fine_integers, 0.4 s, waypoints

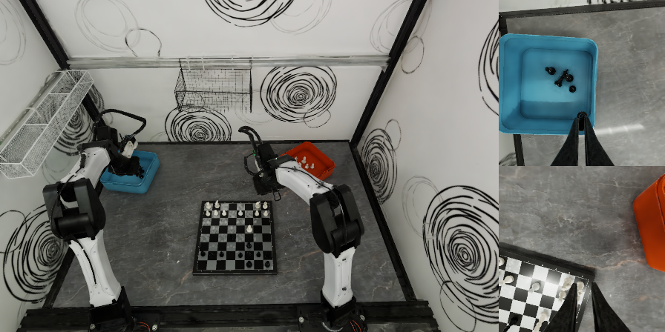R 420 -129 96, 35 9 -93, 27 -96 0, 18. L 513 378 106, 42 -7 -90, -11 -99 2, 8. Camera -135 -55 896, 64 -2 -77, -2 -100 0
41963,-12913,9610,-30142,-4179,-5638,1846,51319,37810,10584,30137,-1572,6790,828

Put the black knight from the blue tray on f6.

51963,-25020,11066,-30532,-81,-7349,1776,41699,25351,13536,29454,-3906,7872,394
